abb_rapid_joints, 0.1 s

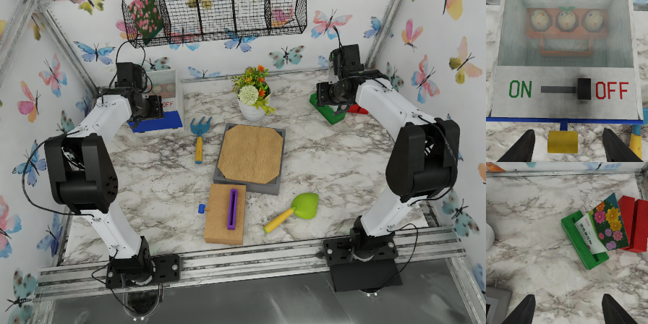R joints 4 96 77 -36 8 5, 435 -293 184, 60 -7 -80, -7 -100 4, 65. L joints -4 105 83 -34 -3 -6, 468 283 154, 56 2 -83, 4 -100 0, 66. Camera -170 22 860, 51 -3 -86, -9 -100 -3
T_ROB_R: MoveAbsJ [4.4,95.7,77.2,-35.7,7.7,5.0], vmax, fine, tool0;
T_ROB_R: g_MoveTo 64.8;
T_ROB_L: MoveAbsJ [-4.4,105.1,82.6,-34.0,-3.2,-5.8], vmax, fine, tool0;
T_ROB_L: g_MoveTo 65.5;

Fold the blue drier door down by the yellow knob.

T_ROB_R: g_MoveTo 65.2;
T_ROB_L: MoveAbsJ [-3.8,105.3,81.2,-32.6,-2.6,-4.9], vmax, fine, tool0;
T_ROB_L: g_MoveTo 65.4;
